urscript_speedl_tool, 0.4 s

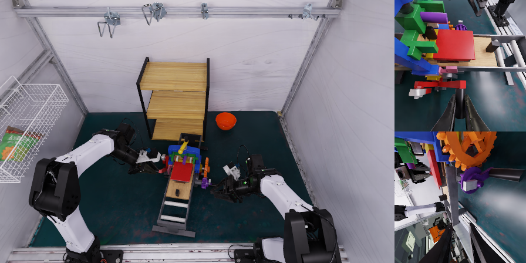R 70 752 342, -88 48 2, 48 87 -9, 30. L -179 749 440, 71 69 -11, -15 0 -99, 16. Camera 873, 0 75 66, 100 0 0

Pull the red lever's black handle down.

speedl(in_tool([0.000, 0.000, 0.000, 0.00, 0.00, 0.00]), a=5) # right
rq_move(173) # right
speedl(in_tool([-0.062, 0.065, 0.063, 0.01, 0.00, 0.01]), a=5) # left
rq_move(218) # left
